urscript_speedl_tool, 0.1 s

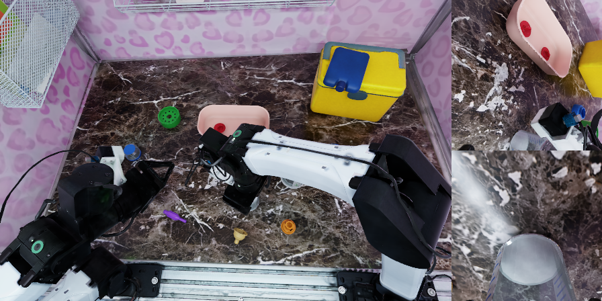R 6 643 205, 4 100 -3, 54 0 84, 70. L -184 523 216, 43 58 69, 61 -75 25, 71. Camera 699, -7 88 46, 100 8 0

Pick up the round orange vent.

speedl(in_tool([-0.080, 0.003, -0.056, 0.05, -0.03, 0.31]), a=5) # right
rq_move(61) # right
speedl(in_tool([0.000, 0.000, 0.000, 0.00, 0.00, 0.00]), a=5) # left
rq_move(59) # left
